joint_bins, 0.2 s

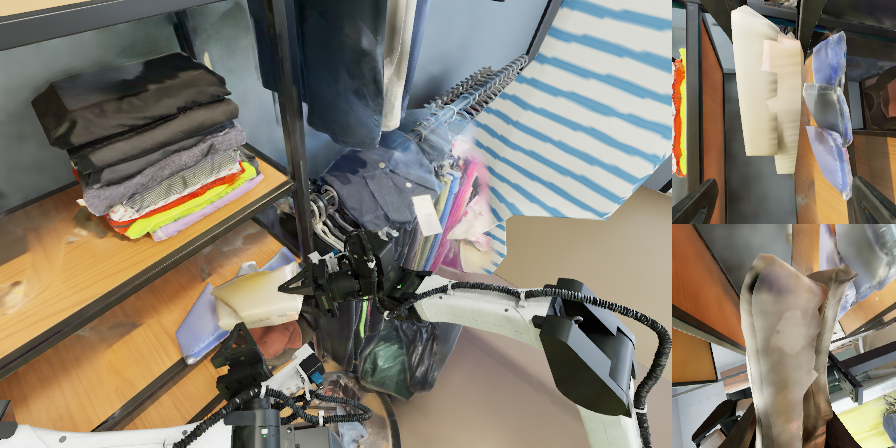R joints 51 127 90 19 -42 94, 289 139 185, -7 97 -22, -25 -23 -94, 41. L joints -82 91 59 -74 -73 -24, 190 194 192, 94 21 -29, -25 -18 -95, 94. Camera -4 51 727, 66 -1 -75, -2 -100 0

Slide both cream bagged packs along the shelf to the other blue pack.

128 128 128 128 128 128 3 128 128 128 128 128 128 255
